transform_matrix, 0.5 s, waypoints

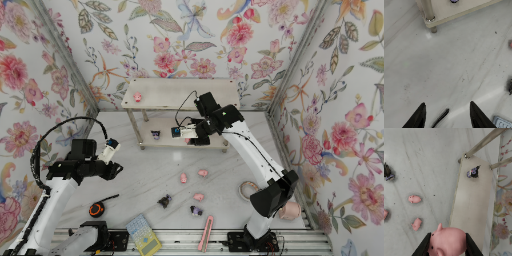R 320 -45 278, 25 51 -83, 91 15 37, 40. L 249 267 174, 50 -25 -83, -43 -90 1, 55. Camera -125 -57 876, 64 0 -77, 0 -100 0
right matrix: -0.315 0.915 0.252 0.320 0.849 0.153 0.505 -0.045 0.424 0.373 -0.825 0.278; gripper: 0.040
left matrix: 0.752 -0.427 0.502 0.249 -0.349 -0.904 -0.246 0.267 0.559 0.010 -0.829 0.174; gripper: 0.055

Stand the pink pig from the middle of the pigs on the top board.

right matrix: -0.117 0.953 0.281 0.357 0.667 -0.134 0.733 -0.019 0.736 0.273 -0.620 0.355; gripper: 0.035
left matrix: 0.751 -0.427 0.503 0.249 -0.349 -0.904 -0.246 0.267 0.560 0.009 -0.828 0.174
